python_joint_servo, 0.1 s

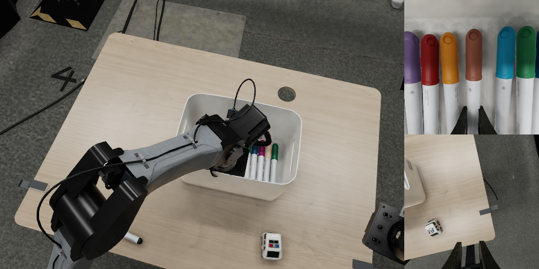R joints -14 72 79 -76 -1 -2, 255 -289 234, 36 -8 -93, -20 -98 1, 22. L joints -34 122 90 -46 -8 -35, 385 0 22, 24 0 -97, 4 -100 1, 13. Camera 61 -35 807, 44 12 -89, 27 -96 0
right.servo_j([-0.236, 1.251, 1.386, -1.324, -0.009, -0.030])
right.gripper.move(0.022)
left.servo_j([-0.585, 2.133, 1.565, -0.800, -0.134, -0.612])
left.gripper.move(0.013)

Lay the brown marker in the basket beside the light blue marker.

right.gripper.move(0.021)
left.servo_j([-0.601, 2.143, 1.598, -0.830, -0.149, -0.633])
left.gripper.move(0.000)
